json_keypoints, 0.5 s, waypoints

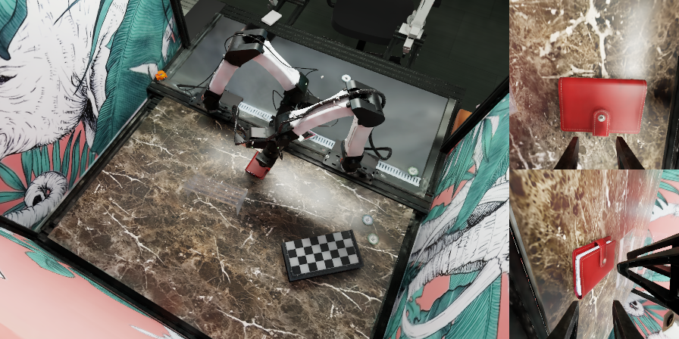R 60 8 62, 82 -1 -57, 57 2 82, 32. L 152 20 64, 1 -24 -97, -100 0 -1, 36. Camera 687 270 1150, -40 -22 -89, -47 88 -1
{"right": {"points": [-38.4, 8.9, 130.3, 45.1, 7.9, 40.2, 75.1, 8.7, 83.2]}, "left": {"points": [151.1, 48.6, 180.9, 123.9, 19.6, 64.3, 180.3, 19.6, 64.7]}}

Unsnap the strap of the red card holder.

{"right": {"points": [-38.7, 8.2, 129.4, 49.7, 7.4, 46.4, 70.0, 7.8, 75.5]}, "left": {"points": [150.4, 49.2, 181.0, 121.3, 20.7, 64.7, 177.4, 20.2, 64.3]}}
